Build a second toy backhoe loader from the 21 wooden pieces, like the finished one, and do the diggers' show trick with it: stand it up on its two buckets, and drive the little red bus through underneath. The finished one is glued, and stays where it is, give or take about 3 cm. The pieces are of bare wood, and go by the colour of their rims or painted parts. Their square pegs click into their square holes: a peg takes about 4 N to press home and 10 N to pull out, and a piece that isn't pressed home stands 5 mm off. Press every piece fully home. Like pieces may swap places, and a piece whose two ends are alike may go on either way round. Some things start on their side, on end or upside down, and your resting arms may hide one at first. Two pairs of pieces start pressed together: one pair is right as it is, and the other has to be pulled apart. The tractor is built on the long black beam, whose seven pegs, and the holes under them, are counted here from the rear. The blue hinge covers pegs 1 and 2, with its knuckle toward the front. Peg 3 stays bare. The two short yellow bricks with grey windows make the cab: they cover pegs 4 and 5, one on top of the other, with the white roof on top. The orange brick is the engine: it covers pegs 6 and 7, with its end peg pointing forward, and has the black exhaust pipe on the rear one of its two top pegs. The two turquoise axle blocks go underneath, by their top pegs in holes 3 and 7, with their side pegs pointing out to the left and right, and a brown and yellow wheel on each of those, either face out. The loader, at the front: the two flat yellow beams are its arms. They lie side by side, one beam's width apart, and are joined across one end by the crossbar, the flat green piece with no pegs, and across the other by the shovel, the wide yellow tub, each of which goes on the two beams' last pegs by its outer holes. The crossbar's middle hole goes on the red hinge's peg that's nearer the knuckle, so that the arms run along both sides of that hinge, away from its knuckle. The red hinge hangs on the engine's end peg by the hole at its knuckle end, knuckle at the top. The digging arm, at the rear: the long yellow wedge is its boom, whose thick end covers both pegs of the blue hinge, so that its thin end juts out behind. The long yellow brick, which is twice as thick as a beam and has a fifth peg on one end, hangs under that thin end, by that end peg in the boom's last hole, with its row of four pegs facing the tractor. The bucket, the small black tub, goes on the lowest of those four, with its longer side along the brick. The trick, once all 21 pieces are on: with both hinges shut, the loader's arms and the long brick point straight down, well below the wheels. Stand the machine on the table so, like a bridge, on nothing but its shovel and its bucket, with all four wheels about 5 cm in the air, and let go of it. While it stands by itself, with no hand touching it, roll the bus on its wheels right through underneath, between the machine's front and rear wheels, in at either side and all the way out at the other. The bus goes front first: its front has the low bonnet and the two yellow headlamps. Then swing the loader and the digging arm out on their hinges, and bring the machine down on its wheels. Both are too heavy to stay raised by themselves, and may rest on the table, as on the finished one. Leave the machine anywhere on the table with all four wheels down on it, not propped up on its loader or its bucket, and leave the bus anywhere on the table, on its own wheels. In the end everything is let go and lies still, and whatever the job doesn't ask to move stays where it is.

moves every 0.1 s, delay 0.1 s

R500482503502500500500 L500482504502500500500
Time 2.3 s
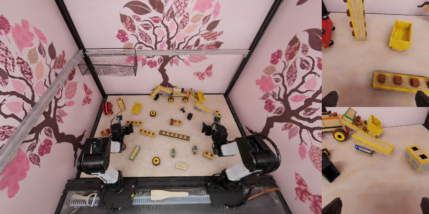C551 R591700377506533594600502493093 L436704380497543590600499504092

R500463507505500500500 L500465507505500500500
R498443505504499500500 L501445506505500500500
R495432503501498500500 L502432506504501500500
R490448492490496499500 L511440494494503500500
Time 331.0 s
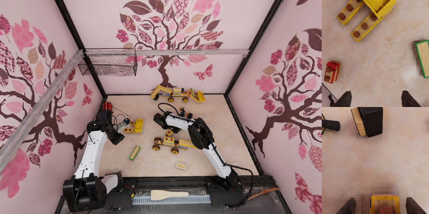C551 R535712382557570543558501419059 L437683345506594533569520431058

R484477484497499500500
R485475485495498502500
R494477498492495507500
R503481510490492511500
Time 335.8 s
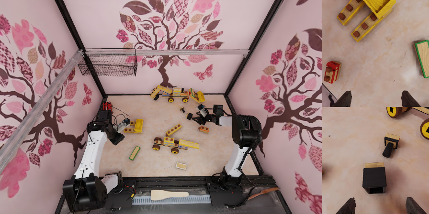C551 R567707398432552552561500579059 L437683345506594533569520431058

R495497499503497502500
R498499499
hold
hold
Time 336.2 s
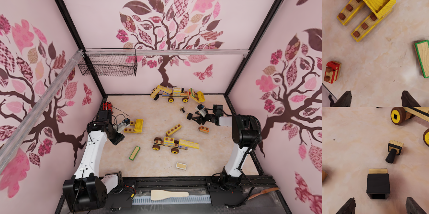C551 R566706398430549552559499581059 L437683345506594533569520431058

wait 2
R497501503
R495500508501500500500
R490501513
R488502518503501500500
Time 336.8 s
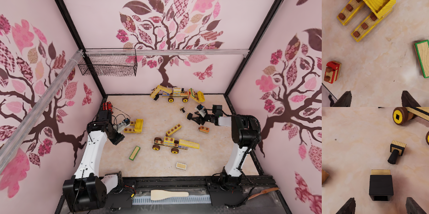C551 R564707398429549550557500582059 L437683345506594533569520431059

R488500522503502500500
R490499522503503500500
R494499520502504499500
R497499518502505499500
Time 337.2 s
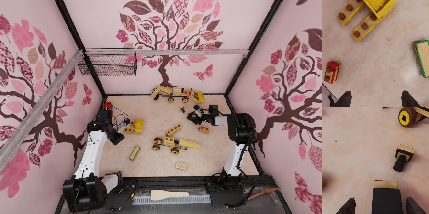C551 R559710400427548549555499584059 L437683345506594533569520431059

R499500516501505499500
R501499515501505499500
R503500512500505499500
R504500509500505499500
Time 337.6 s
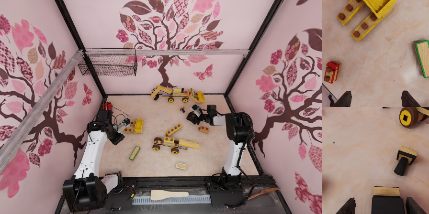C551 R557711401427548549555500583059 L437683345506594533569520431059

R504502507499504498500
R504502507499504498500
R503503507499504498500
R503503507499504498500
R503503507499504498500
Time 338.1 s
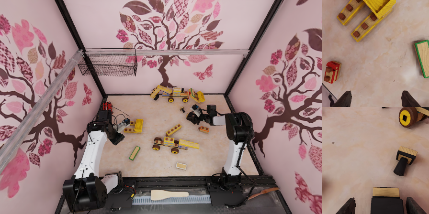C551 R557711401427548549555500583059 L437683345506594533569520431059

R504502508500504498500
R504501508500504499500
R503500507500504499500
R502498507500503499500
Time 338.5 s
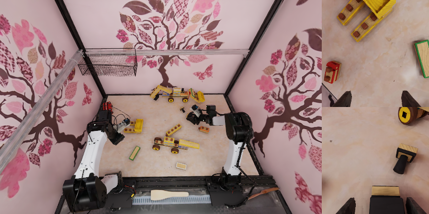C551 R557713402429549550557500582059 L437683345506594533569520431059

R501496506501502500460
R500497504501501500460
R500499501500500500477
R500500499500500500487
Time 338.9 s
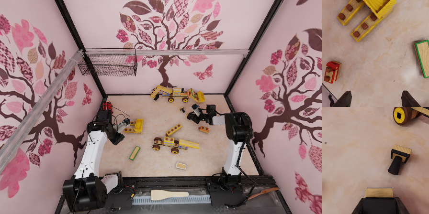C551 R558712403430549552559499581031 L437683345506594533569520431059

R499500499500499500487
R499500499500499500487
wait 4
R500480504503500500490
R500461508505500500490
R495451502504499494490
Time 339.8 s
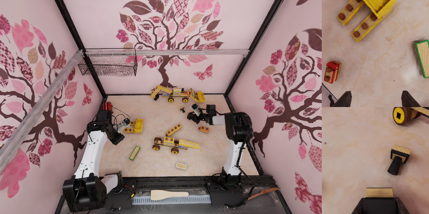C551 R558711404430549551559500581031 L437683345506594533569520431059

R491444495503498487490
R488453488501496480490
R489470483498496476490
R494494479494496473490
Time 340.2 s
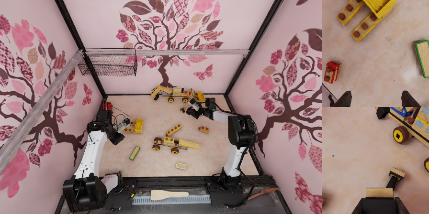C551 R552695405434555551554488583031 L437683345506594533569520431059

R499509476492495471490
R501510477493494471490
R501506479495493471490
R501504480496492471490
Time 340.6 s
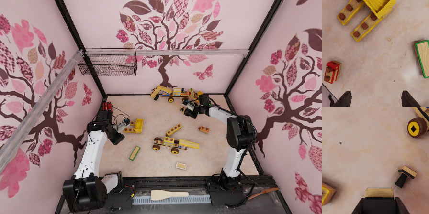C551 R548696399447574542544481588031 L437683345506594533569520431059

R501505480496491471490
R502507480495490471490
R504511481495490471490
R505514480494490471490
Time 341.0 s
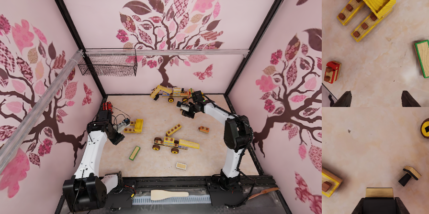C551 R543695396462585537528473592031 L437683345506594533569520431059

R506513479494489471490
R506510480495488471490
R507508481496487472490
R508507482496487472490
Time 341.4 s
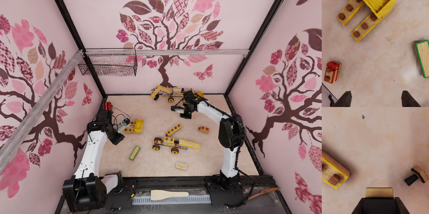C551 R540697392477592531511471595031 L437683345506594533569520431059

R508507482496487472490
R508507482496486472490
R508506481496486471490
R509505482495485471490
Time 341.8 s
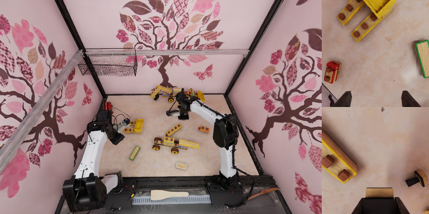C551 R537698388496596528488472595031 L437683345506594533569520431059

R510504483496485471490
R511503483496485471490
R512502482496485471490
R511500483496484471490
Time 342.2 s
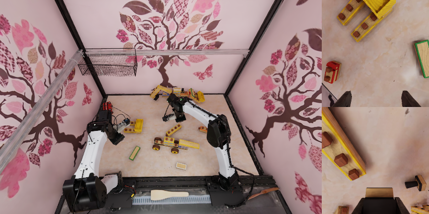C551 R534699385510596527470477593031 L437683345506594533569520431059

R512498483496484470490
R513499484496484470490
R514500485496484470490
R518506487496488476490
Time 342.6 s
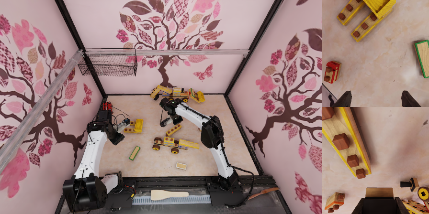C551 R530699381527592530450487585031 L437683345506594533569520431059

R521509490496493481490
R522510493496496486490
R522512493496498487490
R521514493496499488490
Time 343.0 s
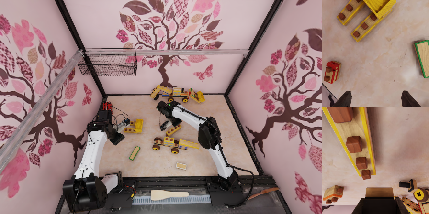C551 R531701380532590531444492582031 L437683345506594533569520431059

R520514494496499489490
R518512494496499490490
R516509494497499491490
R516507495497499491490
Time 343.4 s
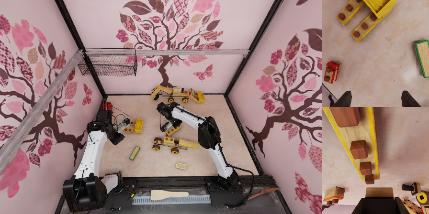C551 R531703379533589530444494583031 L437683345506594533569520431059

R515506494497498491490
R515506494497498491490
R515506493497498491490
R514505493497498491490
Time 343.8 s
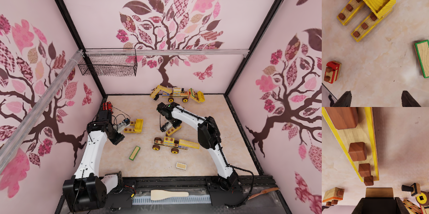C551 R531703379533589530444493582031 L437683345506594533569520431059

R514505492497498491490
R514504493497498491490
R514504493497498491490
R515504493497499491490
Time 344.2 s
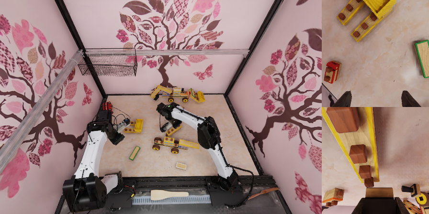C551 R531704379533589530443493582031 L437683345506594533569520431059

R515504493497499491490
R514504493497499492490
R511503494497499494490
R507501497498499496490
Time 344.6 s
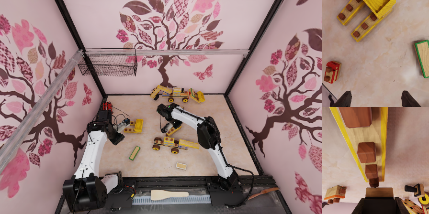C551 R534705378538588529442498582031 L437683345506594533569520431059

R504500499
hold
hold
hold
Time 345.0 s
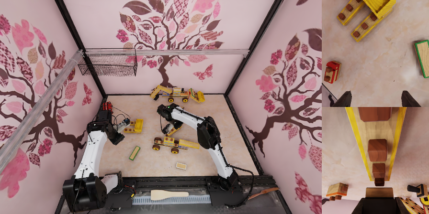C551 R535705377540587528442500581031 L437683345506594533569520431059

hold
R503499501
R505498501
R503499501
R499498500
R497498501
R497498501
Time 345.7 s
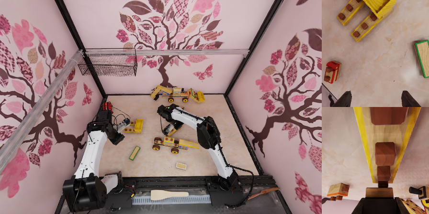C551 R535705377541587527441502581031 L437683345506594533569520431059

R497498502
R498498502
R498498502
R497499501
R497499501
R497499501
R497499501
R496499501
R496499501
R496499501
R496499501
R496499501
R497499501
R498499501
R498499501
hold
